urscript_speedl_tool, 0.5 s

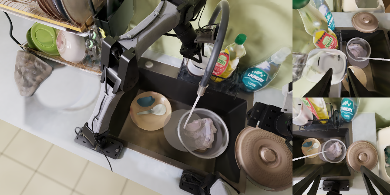R 362 454 147, 17 89 43, 93 1 -38, 92. L 215 486 413, 63 75 -21, -33 1 -94, 37. Camera 907, 1 90 43, 100 -1 0

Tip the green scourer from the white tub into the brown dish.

speedl(in_tool([0.000, 0.000, 0.000, 0.00, 0.00, 0.00]), a=5) # right
rq_move(1) # right
speedl(in_tool([-0.100, 0.088, -0.174, 0.62, -0.04, -0.72]), a=5) # left
rq_move(80) # left
